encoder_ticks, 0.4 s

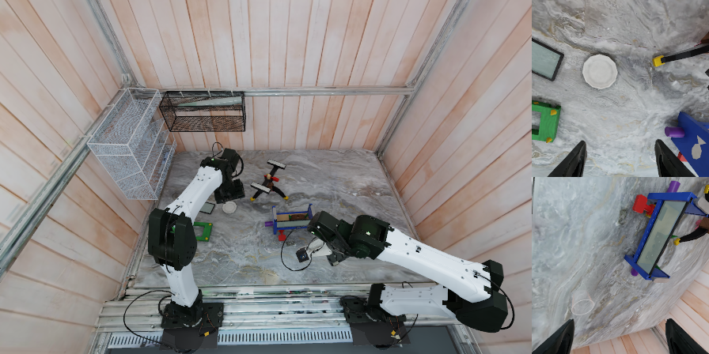R joints 60 68 68 -72 21 -56, 173 -134 198, 45 6 -89, 82 37 43, 80. L joints -18 106 95 -68 1 -30, 374 182 141, 18 -7 -98, 20 -97 11, 62. Camera -117 59 880, 63 -1 -78, -2 -100 0
2727,2824,2819,1223,2292,1405,80,1848,3252,3132,1275,2056,1704,62

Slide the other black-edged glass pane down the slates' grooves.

2727,2824,2819,1223,2292,1405,81,1912,3293,3140,1272,1984,1509,70
